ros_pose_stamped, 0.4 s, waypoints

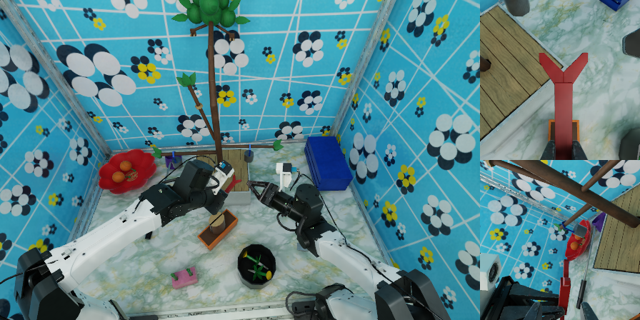R 326 -106 256, 66 75 -5, 32 -35 -88, 29. L 318 -13 226, 48 -51 -72, -73 -69 0, 11. Camera -65 -43 839, 65 -4 -76, -7 -100 -1
right_pose: {position: {x: 0.3259, y: -0.1063, z: 0.2558}, orientation: {x: -0.721, y: 0.086, z: -0.391, w: 0.566}}
right_gripper: {position: 0.0291}
left_pose: {position: {x: 0.3178, y: -0.0135, z: 0.2262}, orientation: {x: 0.851, y: -0.367, z: 0.345, w: 0.150}}
left_gripper: {position: 0.0111}

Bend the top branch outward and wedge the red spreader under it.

right_pose: {position: {x: 0.3166, y: -0.0844, z: 0.2626}, orientation: {x: -0.733, y: 0.057, z: -0.378, w: 0.563}}
right_gripper: {position: 0.0296}
left_pose: {position: {x: 0.3232, y: -0.0048, z: 0.2525}, orientation: {x: 0.837, y: -0.348, z: 0.389, w: 0.164}}
left_gripper: {position: 0.0000}
